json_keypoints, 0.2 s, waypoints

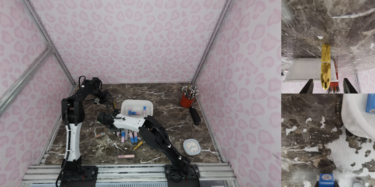R 273 94 35, 33 -2 -95, 4 -100 3, 19. L 476 167 75, -1 -61 -79, 100 -2 1, 45. Camera -115 -56 885, 64 -1 -77, -1 -100 1
{"right": {"points": [233.4, 95.7, 148.8, 271.8, 113.2, 34.8, 273.2, 74.5, 35.9]}, "left": {"points": [476.5, 240.3, 169.6, 508.1, 166.1, 75.0, 443.3, 167.2, 74.7]}}

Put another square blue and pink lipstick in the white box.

{"right": {"points": [249.6, 74.9, 215.8, 287.5, 92.2, 102.8, 292.0, 72.7, 103.1]}, "left": {"points": [465.0, 254.4, 223.8, 497.7, 179.4, 130.1, 432.9, 185.6, 125.3]}}
